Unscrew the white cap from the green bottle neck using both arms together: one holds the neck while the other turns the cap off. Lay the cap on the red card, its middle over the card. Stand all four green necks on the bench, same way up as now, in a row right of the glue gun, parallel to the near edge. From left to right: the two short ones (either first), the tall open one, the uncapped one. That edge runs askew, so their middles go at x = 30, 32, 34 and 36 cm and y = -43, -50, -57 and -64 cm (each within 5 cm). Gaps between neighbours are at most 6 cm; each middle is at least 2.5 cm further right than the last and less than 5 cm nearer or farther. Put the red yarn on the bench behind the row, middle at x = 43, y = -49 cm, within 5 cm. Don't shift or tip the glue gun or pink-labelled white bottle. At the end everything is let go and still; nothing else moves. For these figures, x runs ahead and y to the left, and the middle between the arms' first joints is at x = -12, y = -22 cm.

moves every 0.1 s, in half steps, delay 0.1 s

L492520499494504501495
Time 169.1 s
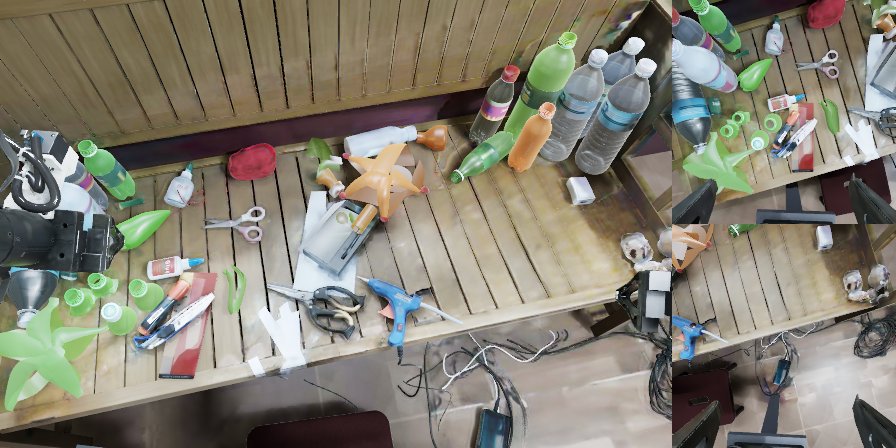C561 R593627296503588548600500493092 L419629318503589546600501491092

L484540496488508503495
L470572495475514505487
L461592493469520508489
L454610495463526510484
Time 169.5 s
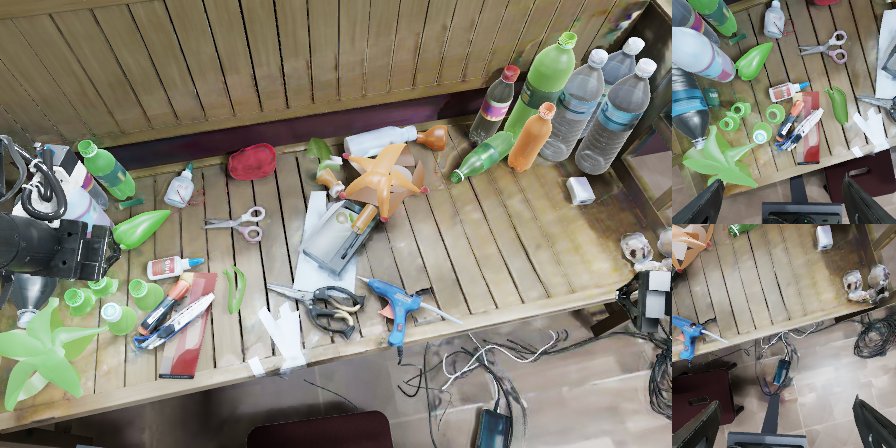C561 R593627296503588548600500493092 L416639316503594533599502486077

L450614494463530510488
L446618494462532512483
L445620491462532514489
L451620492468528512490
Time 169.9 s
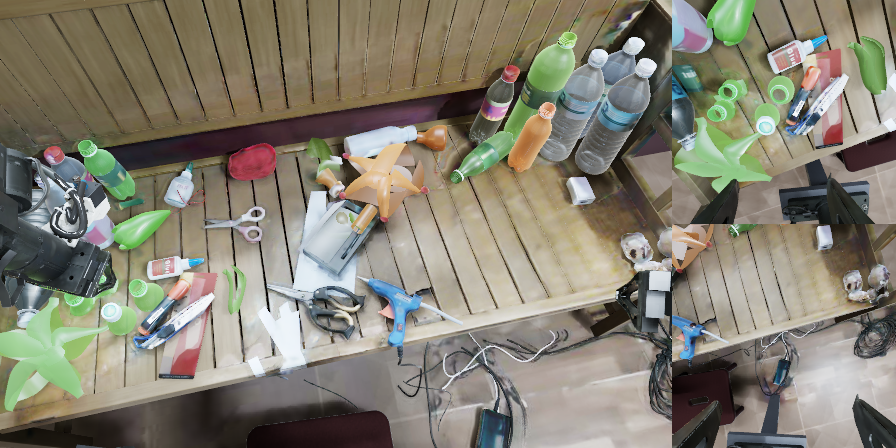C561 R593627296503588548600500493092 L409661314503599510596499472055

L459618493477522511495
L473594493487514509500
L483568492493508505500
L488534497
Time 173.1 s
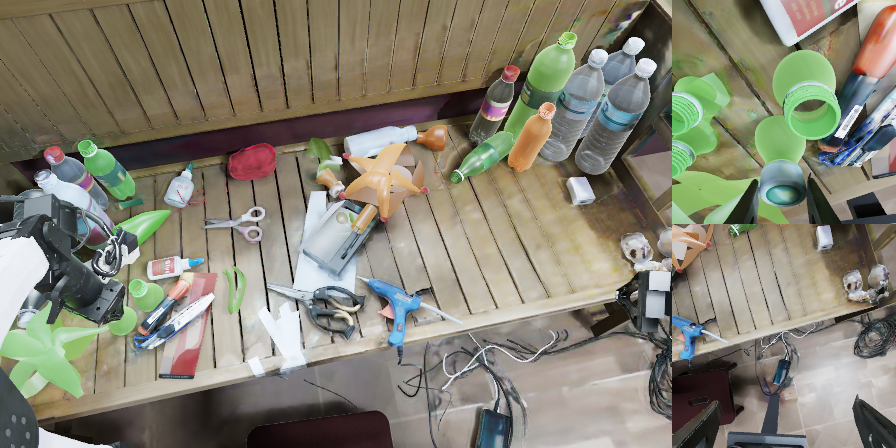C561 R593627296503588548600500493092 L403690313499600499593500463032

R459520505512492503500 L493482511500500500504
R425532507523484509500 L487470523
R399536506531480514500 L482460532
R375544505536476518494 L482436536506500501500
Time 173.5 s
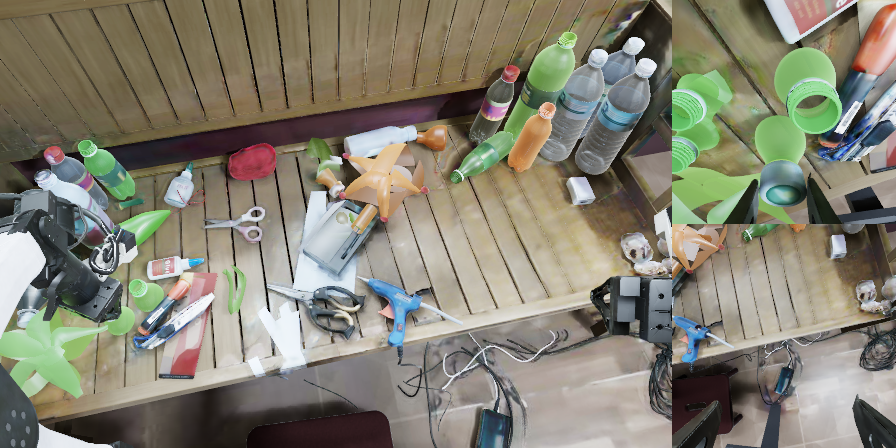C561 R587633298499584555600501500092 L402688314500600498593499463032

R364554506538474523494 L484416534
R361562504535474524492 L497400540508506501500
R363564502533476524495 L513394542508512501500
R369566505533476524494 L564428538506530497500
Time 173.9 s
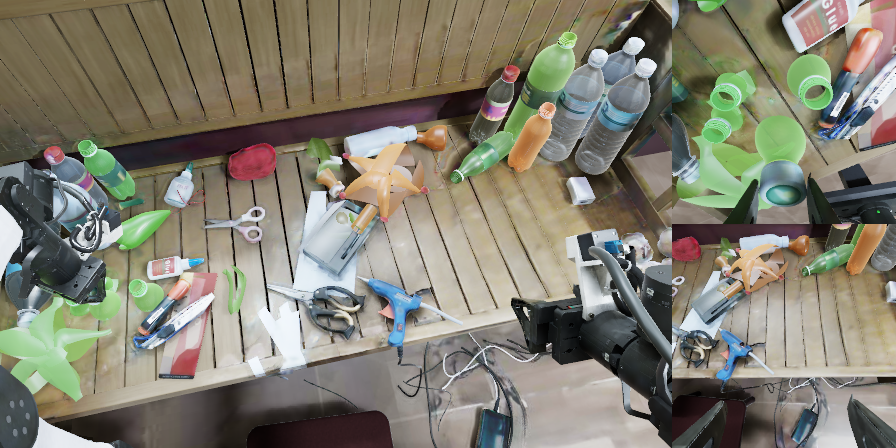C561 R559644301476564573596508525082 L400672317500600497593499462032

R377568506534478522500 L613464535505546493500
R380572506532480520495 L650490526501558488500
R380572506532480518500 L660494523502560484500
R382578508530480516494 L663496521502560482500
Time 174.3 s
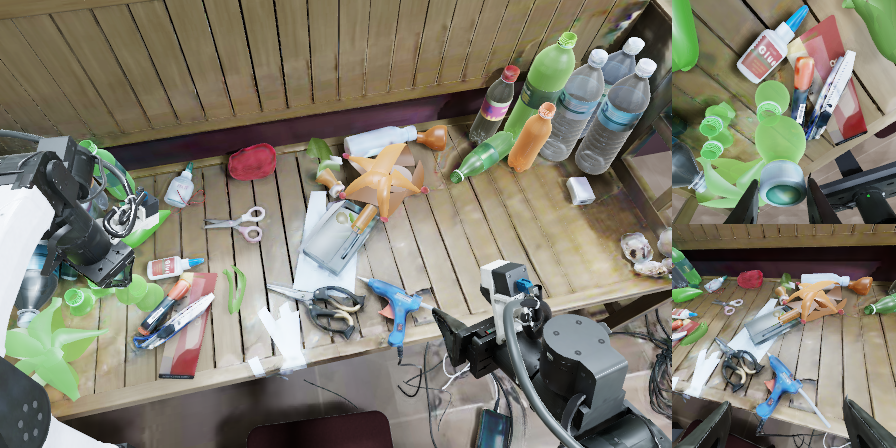C561 R535653304453538580588511546076 L420669321502600496578497438032

R386586509529480511500 L663496519500560482500
R386590509527478509495 L665496519500560482500
R384592509529478507500 L665496517498560480500
R382592512528478503495 L666496513498560480500
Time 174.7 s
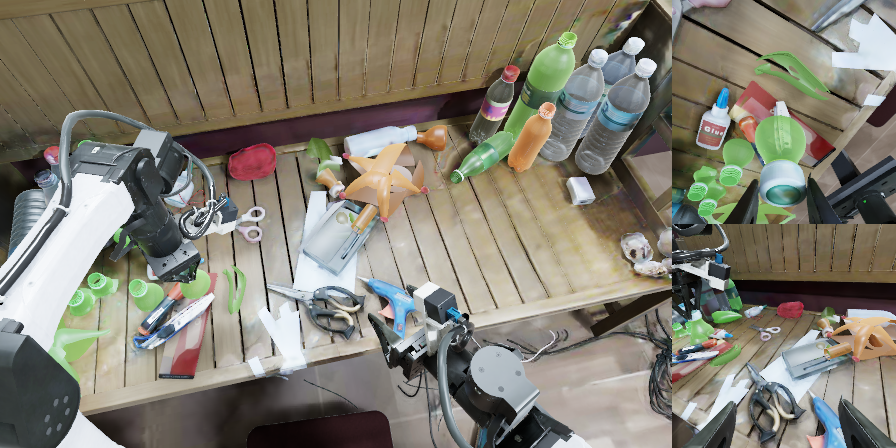C561 R513663307438511577578509562069 L446671324506600493553491415032

R379592518526478501500 L666496511498560480500
R387558537522484501500 L654494510498554482500
R393522552520488502500 L640494508498548482500
R420494549516494504500 L610494505498538484500
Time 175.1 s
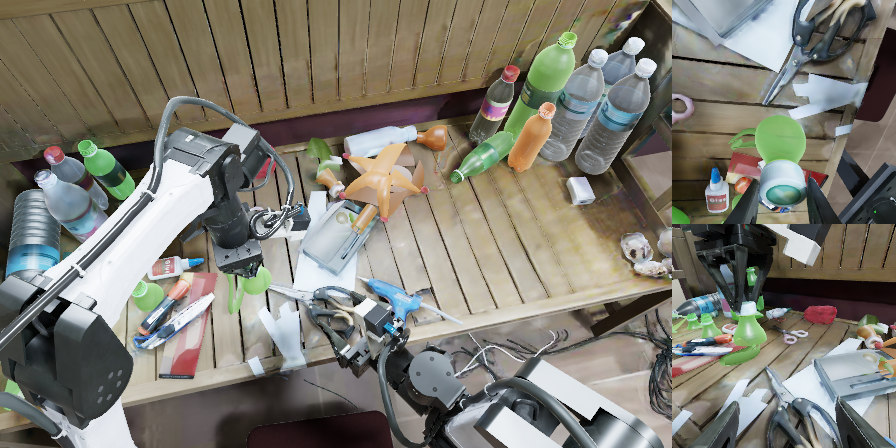C561 R497678311431505572572503569066 L468671325509599489528487405032

R439482539511496505500 L586492502500530486500
R463484522506496503500 L557490499499518490500
R477490509 L536490498501510490500
R486492502 L525490497501506492500
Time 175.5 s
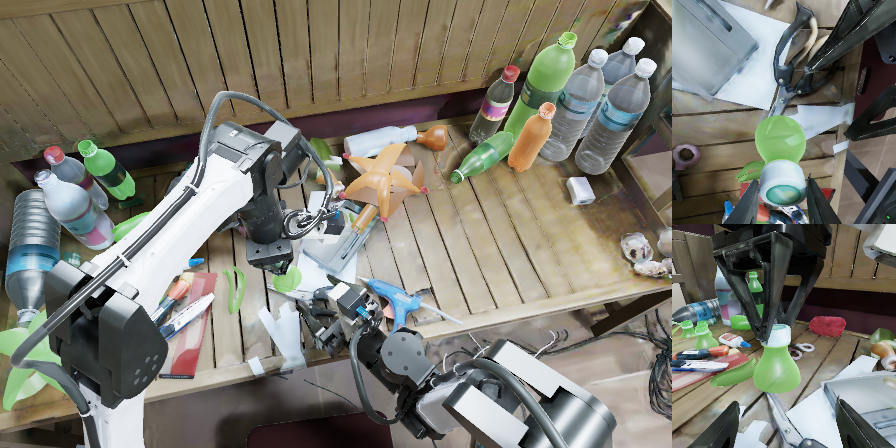C561 R489677317430501571571500570066 L478672326511598487514485402032

R488492501 L523490495499504492500
R488492501 L521490494499504494500
R488492503 L523490497501504494500
R490494501 L519494496501504494500
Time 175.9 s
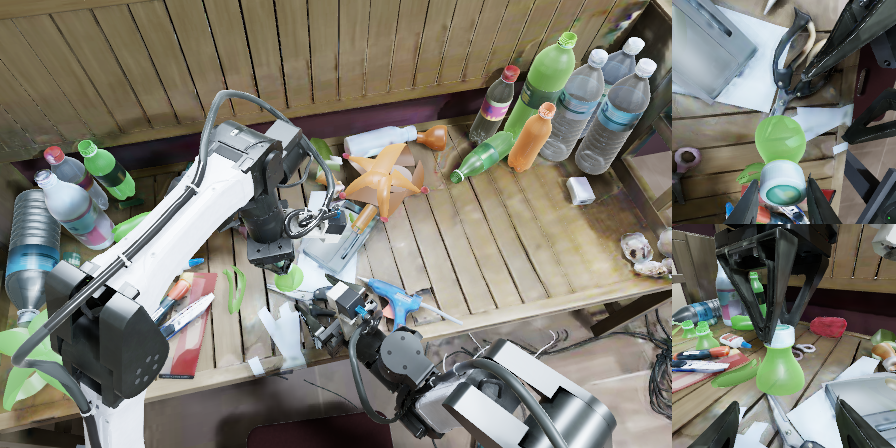C561 R488676317429500571571500571066 L479671326513598487513485402032

R492498499 L513498495
R496500498 L506500497
hold
hold
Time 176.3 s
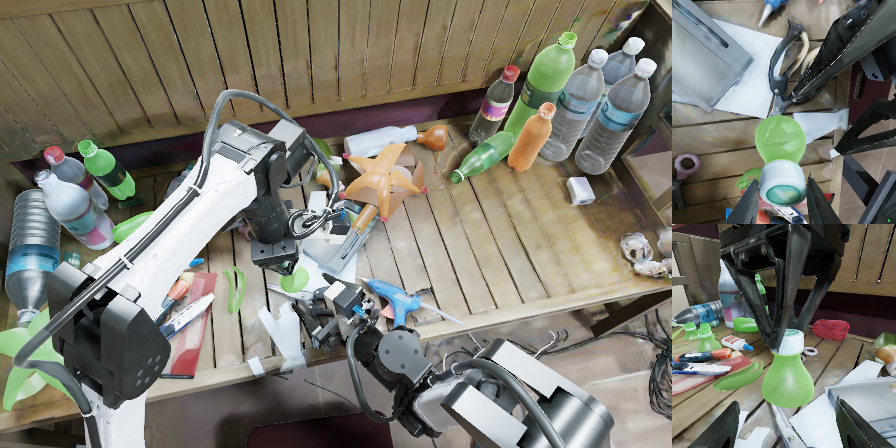C561 R487676317429499570570500571066 L481671326514598486511485402032

hold
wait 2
R488498513 L498500500500500502490
R475496525
R466496534
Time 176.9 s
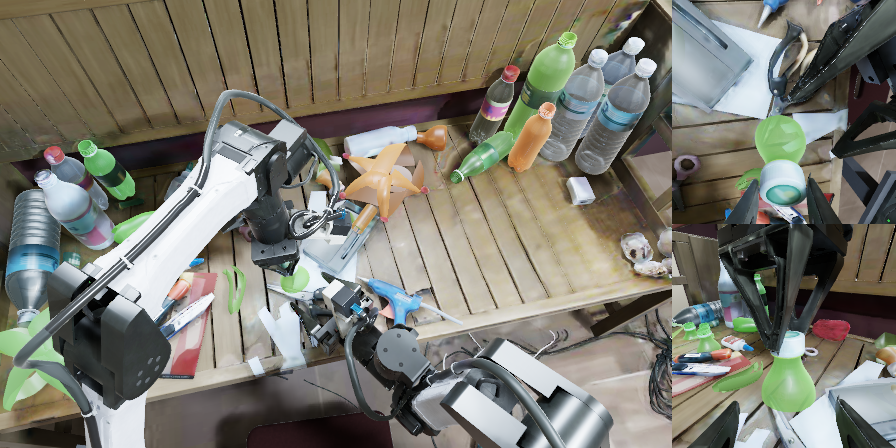C561 R485676319429500570570500571066 L481671325514598486511485402032

R466496536
R468498534
R470498531
R482498520
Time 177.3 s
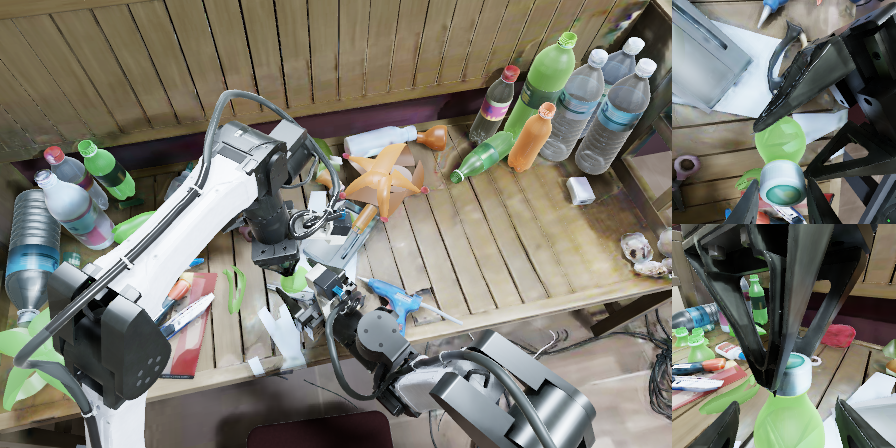C561 R479676325429499570570500571066 L481671325514598486511485402032

R493500509
R500502502500500500493
R500502500500500500493
R500502500500500500486
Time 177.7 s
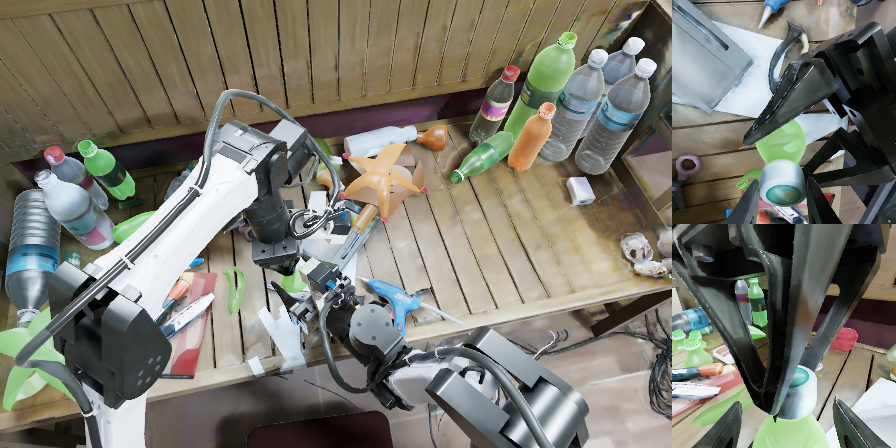C561 R478676326429499570570500571060 L481671326514598486511485402032

R500502500500500500486
R500502500500500500486
R500500500500500500486
R500500500500500500486
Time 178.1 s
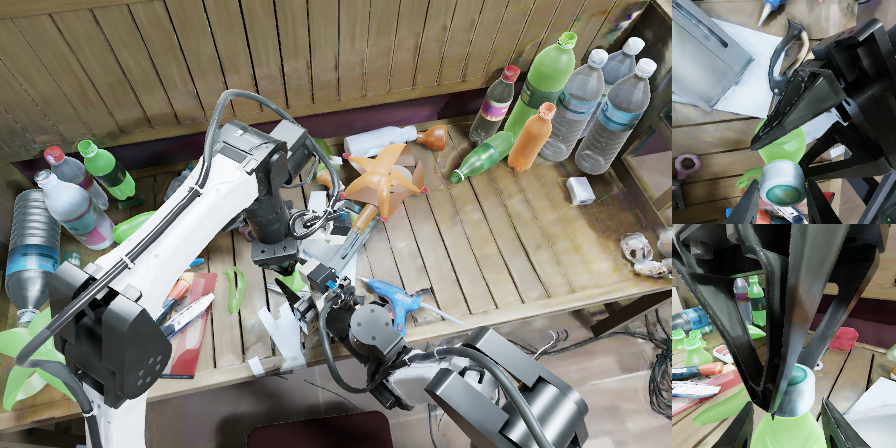C561 R478676326429499570570500571046 L481671326513598486511485402032

R500500502500502500486
R500500502500502500493
R502500502500502500493
R500500500500500500493 L502498500496476502490
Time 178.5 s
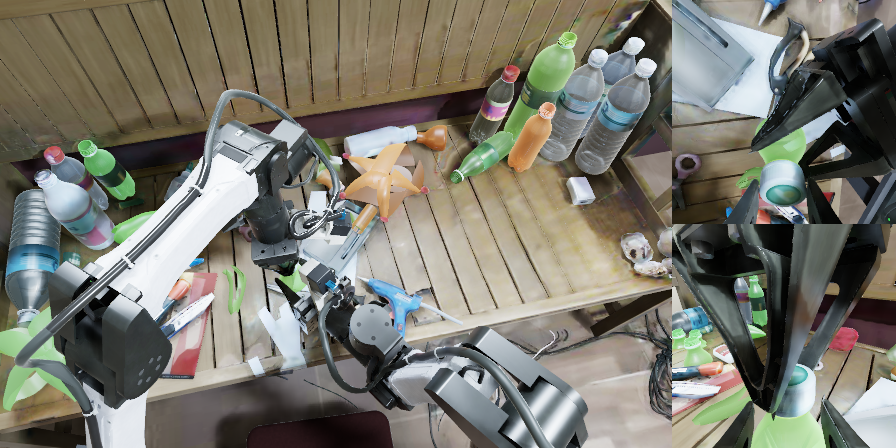C561 R478676326429499570570500571045 L481671326513598486511485402032

L502498500493454505490
L502498500487412511490
L502498500482380516490
L502498500478356520490
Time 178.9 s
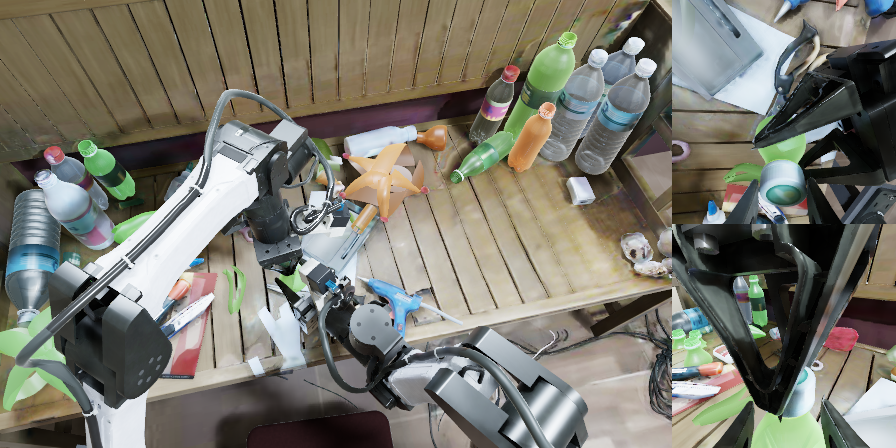C561 R478676326429499570570500571045 L481671326513598486534483408032

L502498500477346522490
L502498500475340521490
L500498500475338523490
L500498500475336523490
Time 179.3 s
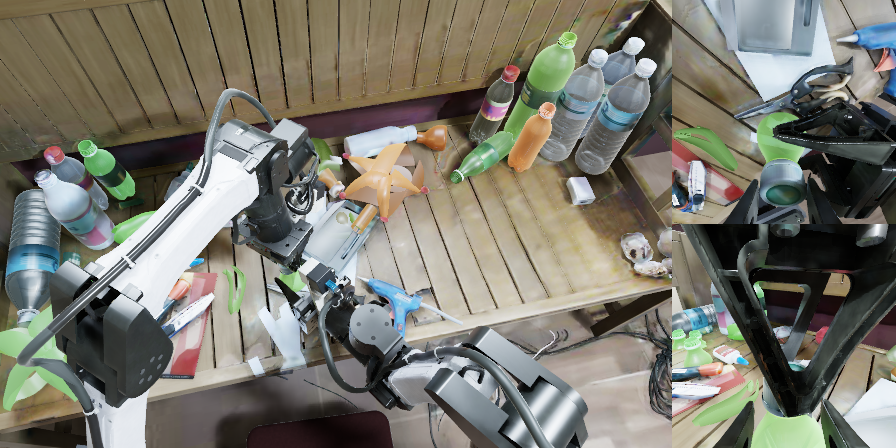C561 R478676326429499570570500571045 L480671326512598486588483455032

L500498502475334523490
L500496502475334521490
L500494502475334521490
L500492502478356518490
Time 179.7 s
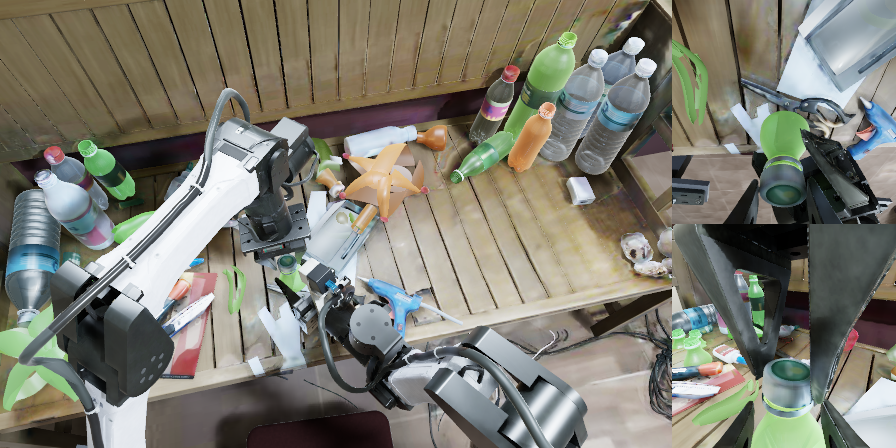C561 R478676326429500570570500571045 L479670326512598485591495541032

R502496500 L500490502480378516490
L500490500487420509490
L500494500492450503490
L500500500494472499490
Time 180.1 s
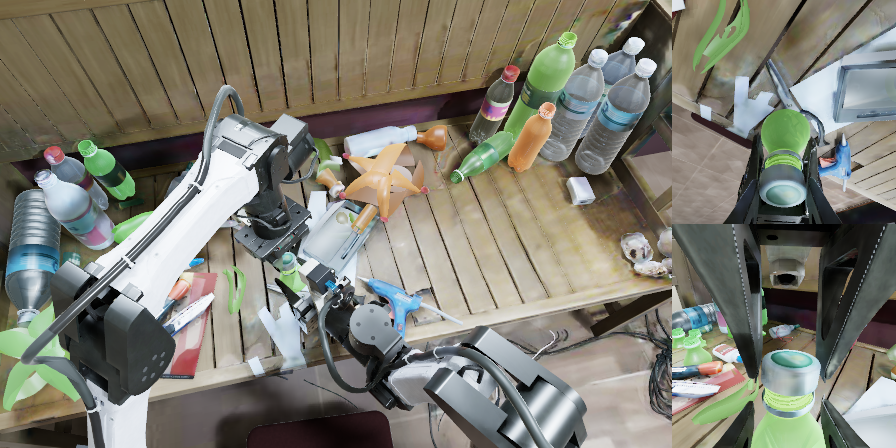C561 R478676326429500570570500571045 L478669326512598485564505577032

L500500500496484498490
L498500498496490498490
L498500496496492498490
L500500496496494498490
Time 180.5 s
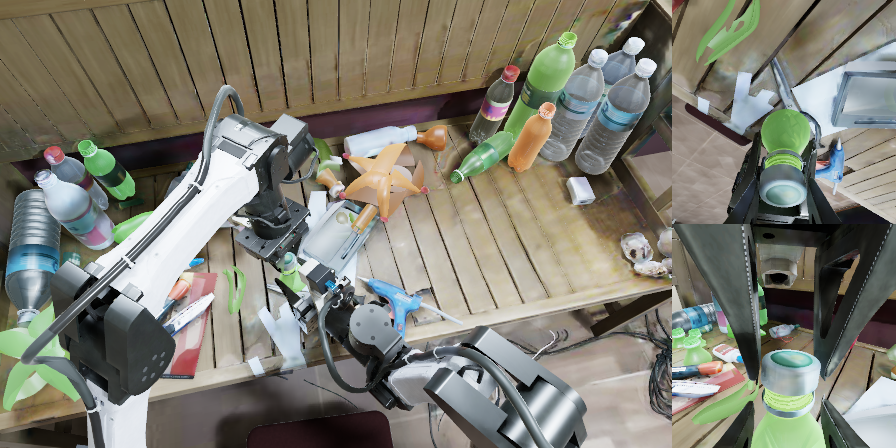C561 R478676326429500570570500571045 L478669326512598484559506580032

L501500494
R502496500 L501500494
R502494500
R500492500 L496500498
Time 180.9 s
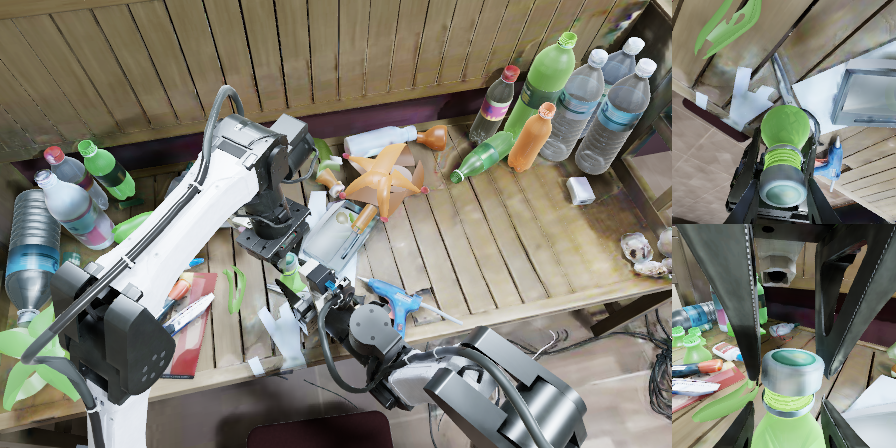C561 R478677326429500570570500571045 L479669325514598483558506581032

R500492500 L494502497
R500492500 L494502499
R500492500 L494502499
R500492502
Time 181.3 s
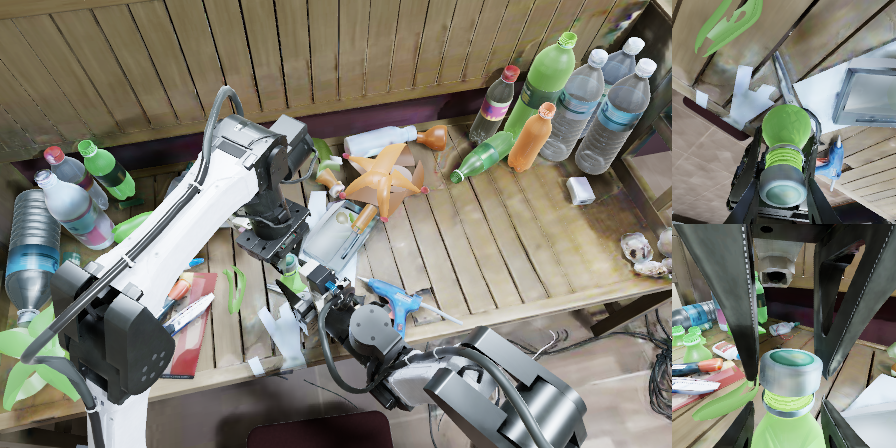C561 R478677326429501570570500571045 L479669325514598483558506581032

R500492502
R500492502
R500492502
R500492502
R500492502
R500492502
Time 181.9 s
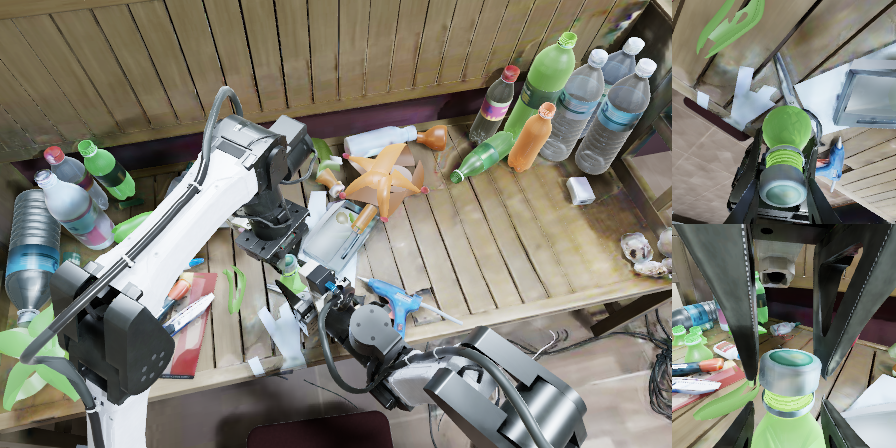C561 R478677326428501570570500572045 L479669325513598483558507581032

R500492502
R500492502
R500494502
R500494502
R500494502502502502508 L496478502502502498508
R500496502 L491460505504504498500
R500496502 L467466488508518499500
L443482475512532499500
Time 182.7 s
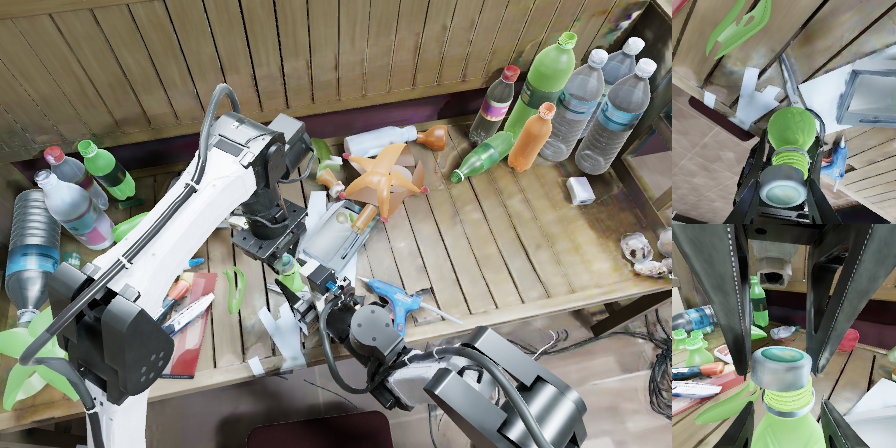C561 R478676326428498570570500572045 L477667324512598482559508580032

R522504501 L415502456514546502500
R544500501 L401516452516554504500
R581496497 L395524449517560506500
R613502499495500495500 L395528449517564506500
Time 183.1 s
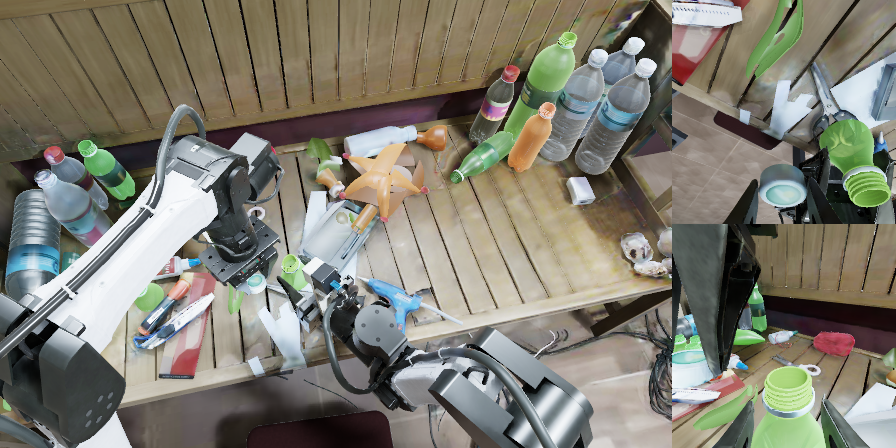C561 R483672326430496571571500570045 L463669313509598484577504564032

R635508502493504493500 L395528449517566506500
R639508502491506495500 L395528449517568508500
R642514505489514495500 L395528451519568508500
R642520509486522496500 L397528452519568508500
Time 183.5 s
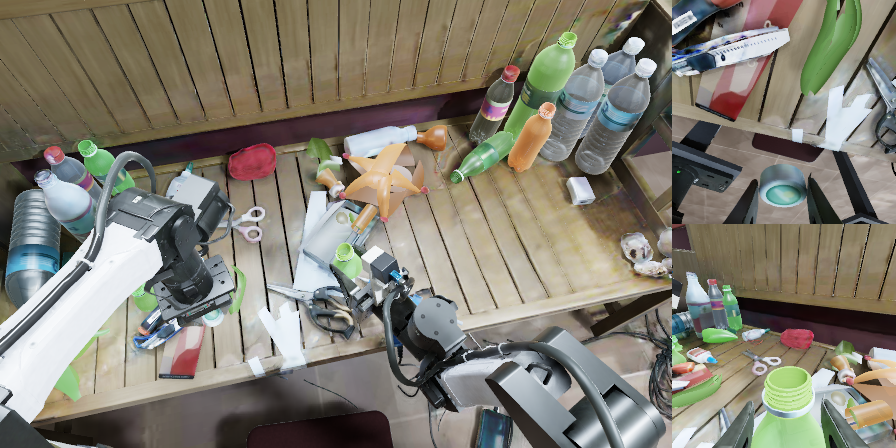C561 R504669330436497577577499564045 L449674304505599489591500542032

R642524509486528496500 L406540457517564508500
R644528511484530496500 L416550464513560510500
R647528513482532498500 L442562481507544509500
R649528515482534498500 L464568494503530506500
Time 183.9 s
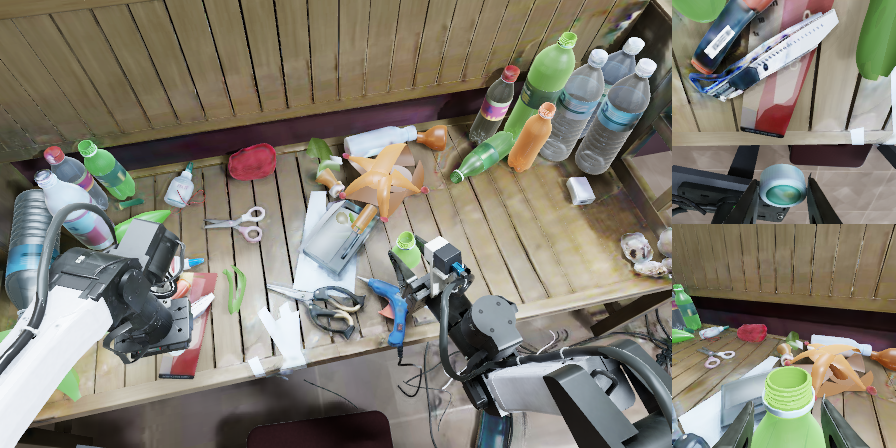C561 R529668334451500587587500549045 L435681295501600497599499515032

R647528513482534500500 L481566504501518506500
R645530513482534500500 L487562505500510504500
R646530511482534500500 L491552509500504504500
R644530511482534500500 L491548507495502505500
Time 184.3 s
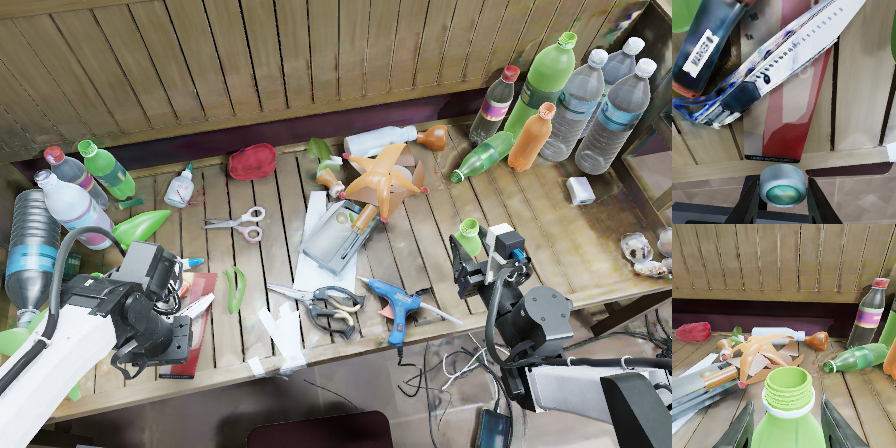C561 R559667340476505597597500524045 L433693295501600500600499505032

R643528513484534502500 L493540509495500505500
R643522517486534500500 L493536509
R642512523490534501500 L493532507
R644508525490534501500 L493530507
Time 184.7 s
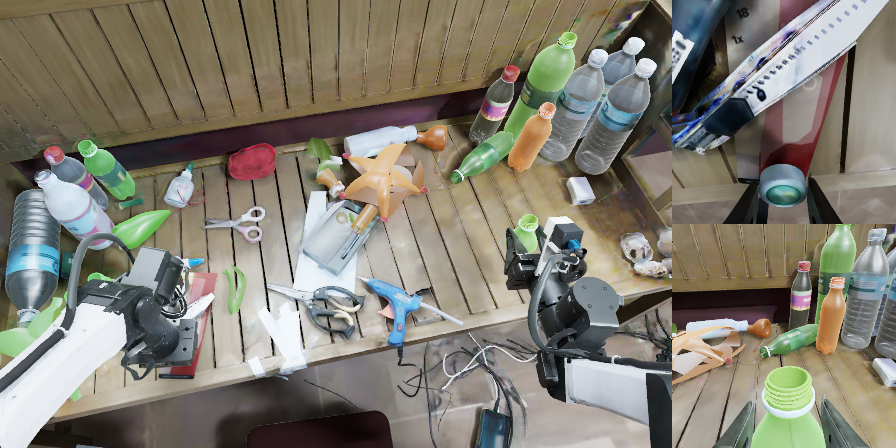C561 R581669342495511599600501505045 L433698296500600500600500505032

R644514525490534501500 L493520505
R644524525488536501500 L491512505
R622570520486530500500 L493508507
R601610514484526500500 L493508507
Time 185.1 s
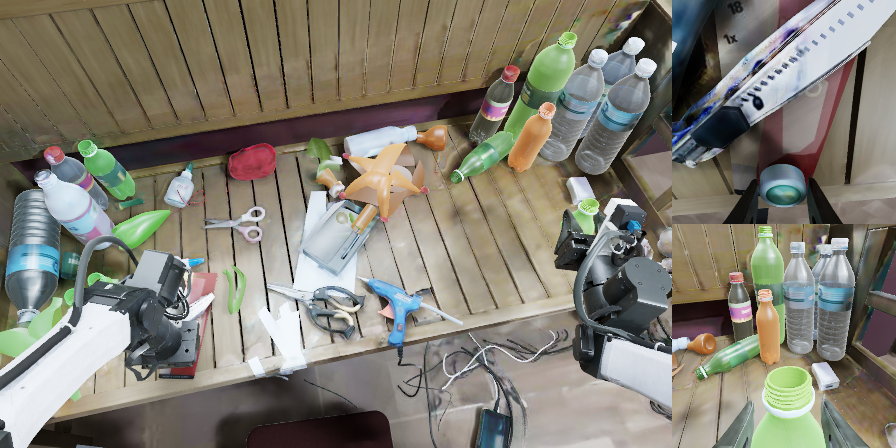C561 R608665348517511598598501483045 L433700296500600499600500505032

R558642505484514502500 L493508507
R528646499486508502500 L493506507
R511628495486502502500 L493504505
R507616493485502504500 L495500505
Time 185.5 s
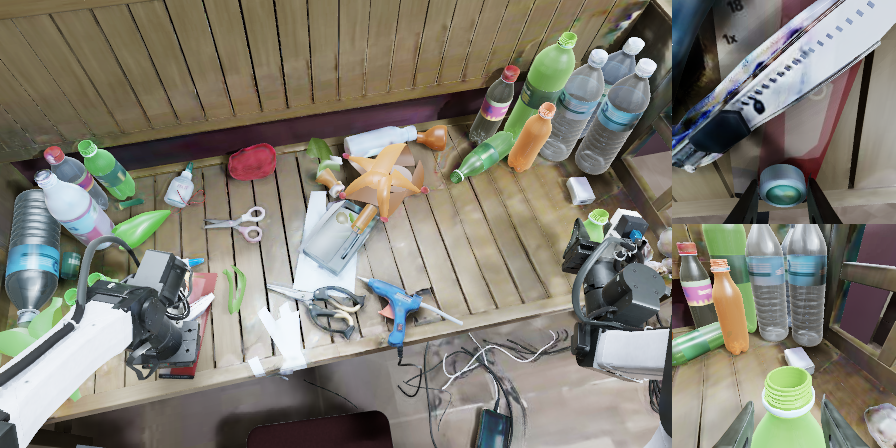C561 R614682350523513597597500477045 L432701296499600498600501505032

R507592493490502503500 L497498506
R507584493490502503500 L499498506
R505568491488502503500 L499498506
R505554491490502503500 L501498506
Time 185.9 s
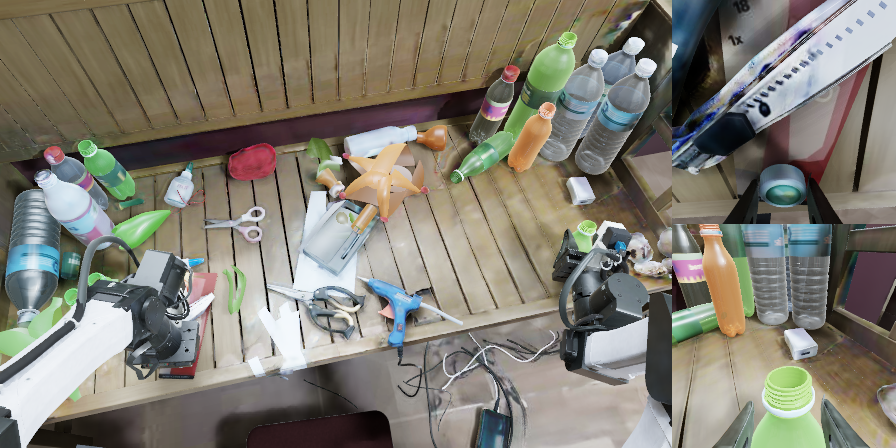C561 R614690350523514596597500477045 L432701296498600498600502505032

R505544491490502503500 L502496504
R505544491490502503500 L502496504
R505546491490502503500 L502496504
R505546491490502503500 L502496504
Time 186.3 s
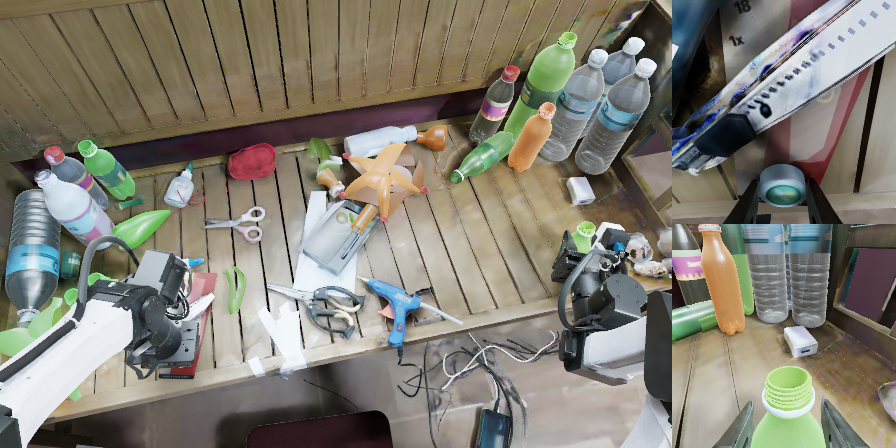C561 R614690350523514596597500477045 L431701296498600498600502505032

R505538491492502503500 L502496504
R505522495 L502496504
R503516494 L502498504
R500516496
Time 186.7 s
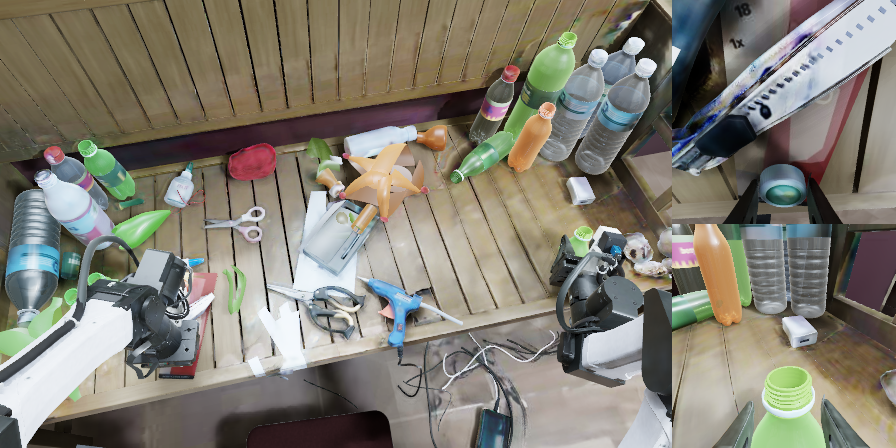C561 R615693349523516596597500477045 L432701296498600498600502505032

R500516496
R500514496
R499514494
R499514494
R499514494
R497516490 L500500500500500498514
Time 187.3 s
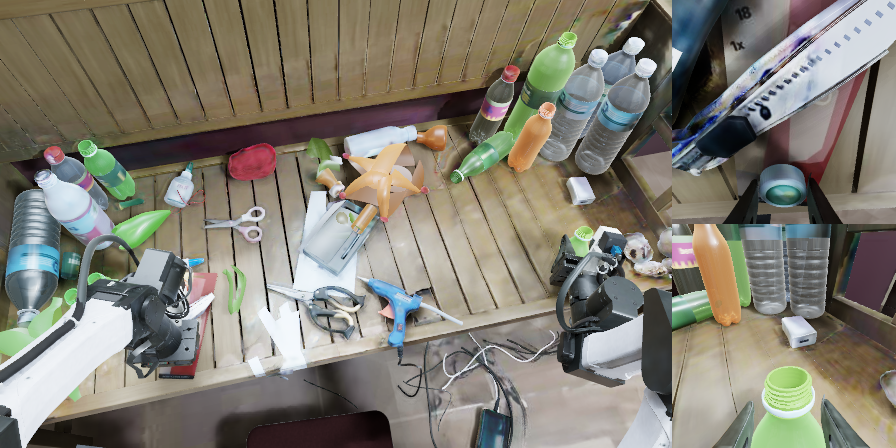C561 R615693349523516596597500476045 L432701297498600498600502505032

R496518485 L500500500500500498512
R496518481 L500500500500500498506
R494516479494500501500
R494514481494500503518
